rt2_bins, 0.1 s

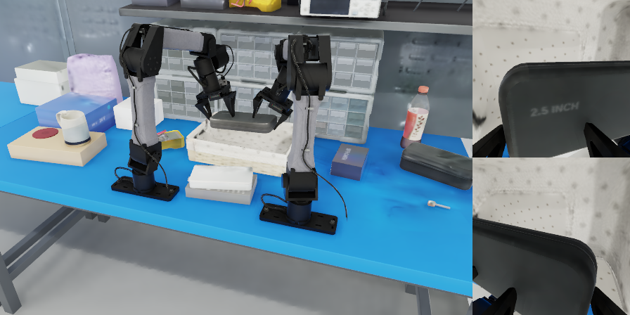R 286 -62 150, 3 39 -92, -5 -92 -39, 75. L 288 92 147, -1 -33 -95, -2 -94 33, 80. Camera -820 -332 635, 83 28 -48, 32 -95 0

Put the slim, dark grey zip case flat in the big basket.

0 129 129 121 128 127 128 48 127 128 123 127 126 128 33
